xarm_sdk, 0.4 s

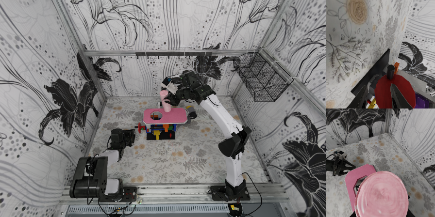R 421 40 332, 37 73 -58, 89 -45 0, 40. L 342 258 78, 79 -32 -52, 55 -1 84, 33. Camera -129 58 895, 64 0 -77, -1 -100 -1
right.set_servo_cartesian([420.7, 39.6, 332.2, 179.7, -54.6, 63.6])
right.set_gripper_position(357)
left.set_servo_cartesian([341.8, 258.0, 78.5, 121.9, 9.3, 74.1])
left.set_gripper_position(298)

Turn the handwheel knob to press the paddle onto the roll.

right.set_servo_cartesian([396.2, 78.8, 346.9, 184.0, -65.5, 58.0])
right.set_gripper_position(0)
left.set_servo_cartesian([352.3, 256.9, 90.7, 118.9, 9.0, 73.8])
